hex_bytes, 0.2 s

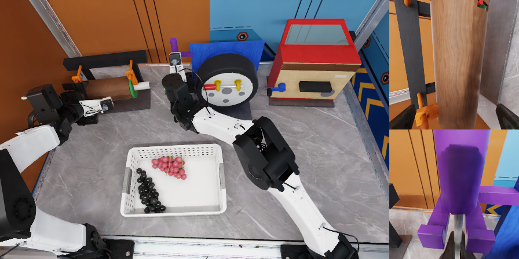R -90 567 575, -7 13 99, 100 0 7, 7. L -389 577 477, 9 48 87, 5 87 -49, 98. Camera 720, -5 86 50, 100 6 0

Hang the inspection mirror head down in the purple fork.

8078017FF80E8027EBC5E800800800800800800000
